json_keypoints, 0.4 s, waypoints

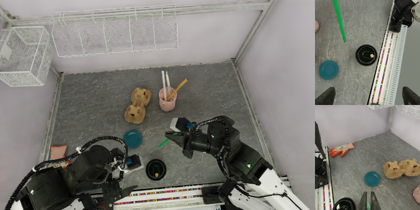R 208 -58 336, 38 85 -36, 90 -43 -7, 6. L 104 79 315, 11 -59 -80, -96 -26 6, 90. Camera 54 -17 895, 43 -2 -90, -9 -100 -2
{"right": {"points": [161.8, -160.2, 379.1, 195.9, -52.5, 336.5, 219.2, -63.7, 334.7]}, "left": {"points": [90.5, 150.0, 410.6, 50.8, 64.6, 318.1, 157.0, 93.1, 311.8]}}

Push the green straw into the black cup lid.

{"right": {"points": [115.8, -147.8, 396.8, 128.6, -33.2, 361.3, 152.9, -38.4, 361.9]}, "left": {"points": [90.4, 150.2, 410.4, 50.7, 64.8, 317.9, 156.9, 93.3, 311.6]}}
